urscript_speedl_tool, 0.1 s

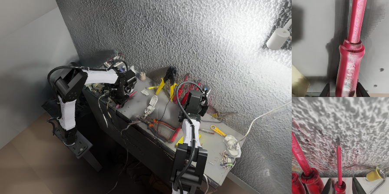R 290 860 527, 55 51 66, 79 -5 -62, 26. L -151 968 572, -6 100 -6, 78 1 -62, 33. Camera 986, 0 84 54, 100 0 0

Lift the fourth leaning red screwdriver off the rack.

speedl(in_tool([0.004, -0.002, 0.066, 0.00, 0.00, 0.00]), a=5) # right
rq_move(180) # right
speedl(in_tool([-0.001, 0.001, -0.094, 0.03, 0.02, 0.01]), a=5) # left
rq_move(166) # left
